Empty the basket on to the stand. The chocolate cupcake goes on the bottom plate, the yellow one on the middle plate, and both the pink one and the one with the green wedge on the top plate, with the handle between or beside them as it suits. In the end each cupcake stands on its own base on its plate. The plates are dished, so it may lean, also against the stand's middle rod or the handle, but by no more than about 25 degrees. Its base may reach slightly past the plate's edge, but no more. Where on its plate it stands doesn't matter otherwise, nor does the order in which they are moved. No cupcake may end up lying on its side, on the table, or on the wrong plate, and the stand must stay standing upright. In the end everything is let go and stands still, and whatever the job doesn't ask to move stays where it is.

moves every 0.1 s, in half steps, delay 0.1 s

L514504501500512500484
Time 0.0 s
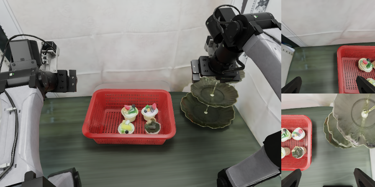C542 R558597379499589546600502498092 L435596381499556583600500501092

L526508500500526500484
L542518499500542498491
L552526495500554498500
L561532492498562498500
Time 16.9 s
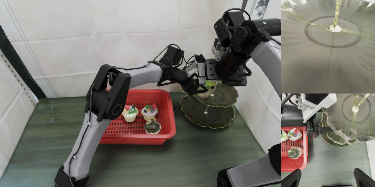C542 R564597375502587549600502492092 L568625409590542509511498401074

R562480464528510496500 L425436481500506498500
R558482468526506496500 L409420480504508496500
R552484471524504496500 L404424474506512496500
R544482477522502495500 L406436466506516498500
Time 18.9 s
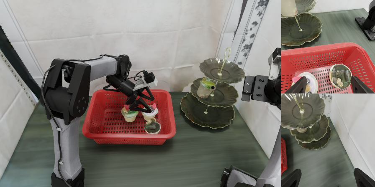C542 R591594357521573565595500468092 L511633386579557478478494403075

R494496504506494498500 L467502450500514496500
R494494504506496498500 L477504458500510496500
R494494504506496498500 L484502467502506496500
R496494504506496498500 L490502473502504496500
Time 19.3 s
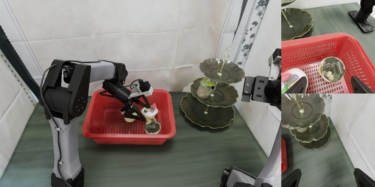C542 R591595357521573565595500469092 L507639381577557473472493404075

R498494504504496498500 L495498484504504496500
R498494504 L499494490506502496500
R500494504 L503492490506502496500
R502496502 L501494488
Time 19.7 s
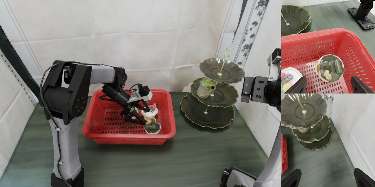C542 R590594357520571567596501471092 L507643380577557473471495404075

R502496502 L503492490504502498500
L505490490
L505490490502500498500
L503492488
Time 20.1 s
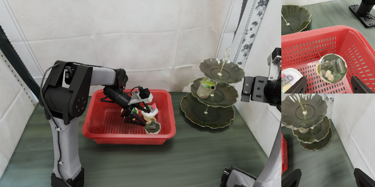C542 R590594357520571568596500471092 L508645380578558475470498405075

L503492488500500500500
L503490488
L503488488
L499486486
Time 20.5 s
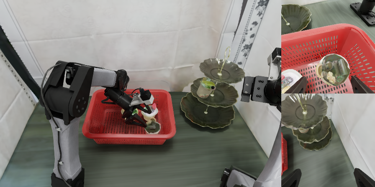C542 R590594357520571568596500471092 L509646381577558476470500405075

L497484486
L497482486
L497482486
L497482484
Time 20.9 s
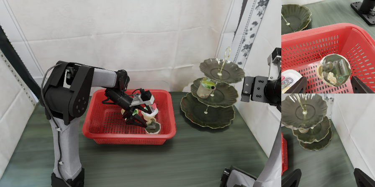C542 R590594357520571568596500471092 L509647381578559476470501405075

L495482486
L495484486
L497488488
L499494492
L500498494
